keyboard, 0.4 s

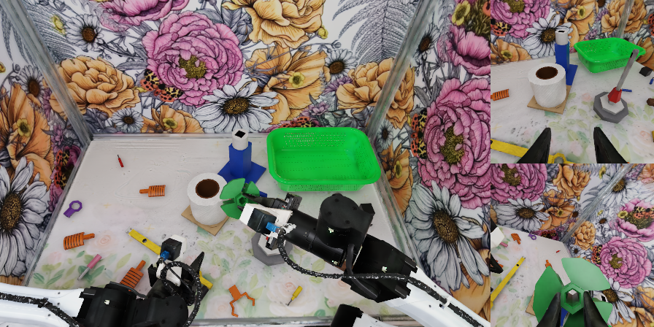R 4 482 312, -83 9 55, 38 -62 69, 22. L -120 646 281, 35 28 89, 93 -2 -36, 42. Camera 876, 0 76 65, 100 0 0

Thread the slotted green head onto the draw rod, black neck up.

R> f1 s1 x22
